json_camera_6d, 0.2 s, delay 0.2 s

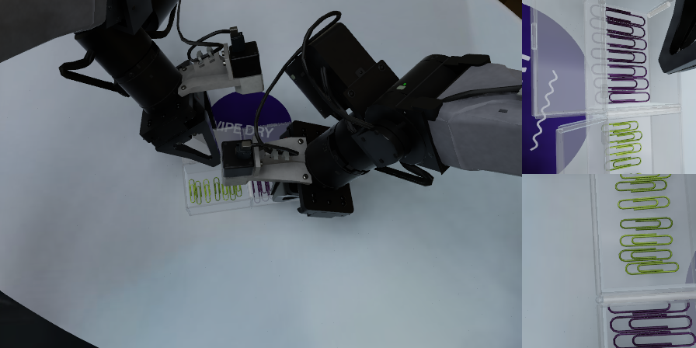R 24 24 561, -49 37 79, -10 -92 37, 4. L -61 -34 563, 51 60 62, 11 67 -74, 38. Camera 567, 0 -36 -93
{"right": {"position": [0.024, 0.024, 0.561], "rotation": [-0.868, -0.104, -0.486, -0.098, -0.923, 0.373], "gripper": 0.004}, "left": {"position": [-0.061, -0.034, 0.563], "rotation": [0.852, -0.445, -0.276, 0.110, 0.666, -0.737], "gripper": 0.038}}

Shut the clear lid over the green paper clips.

{"right": {"position": [0.024, 0.024, 0.561], "rotation": [-0.868, -0.104, -0.486, -0.098, -0.923, 0.373], "gripper": 0.003}, "left": {"position": [-0.063, -0.038, 0.543], "rotation": [0.847, -0.445, -0.292, 0.104, 0.676, -0.730], "gripper": 0.026}}
